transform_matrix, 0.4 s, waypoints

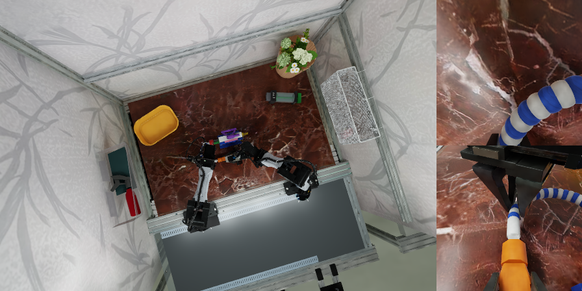R 266 83 44, 4 91 -41, 100 -2 4, 26. L 276 182 38, 5 1 -100, 88 -48 4, 15. Camera 285 116 1378, 5 -1 -100, -27 -96 0
right matrix: -0.033 0.999 0.036 0.266 0.409 -0.019 0.912 0.083 0.912 0.045 -0.408 0.044; gripper: 0.026
left matrix: 0.475 0.879 0.046 0.276 0.879 -0.476 0.012 0.182 0.032 0.035 -0.999 0.038; gripper: 0.015

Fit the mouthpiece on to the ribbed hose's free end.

right matrix: -0.039 0.999 0.037 0.266 0.334 -0.022 0.942 0.080 0.942 0.049 -0.333 0.040; gripper: 0.015
left gripper: 0.004
